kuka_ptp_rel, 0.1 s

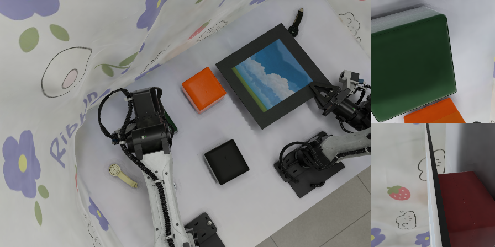R joints -85 101 32 -66 -76 -40, 173 -350 87, 95 25 -17, -19 4 -98, 6. L joints -21 95 80 -57 -1 -98, 348 100 143, 29 -10 -95, 93 -20 31, 53. Camera 210 83 977, 9 -6 -99, -56 -83 0

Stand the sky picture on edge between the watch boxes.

R: PTP_REL {A1 -0.06, A2 -1.53, A3 0.32, A4 -1.42, A5 -0.02, A6 0.12}
R: GRIP(0.0)
L: GRIP(53.6)
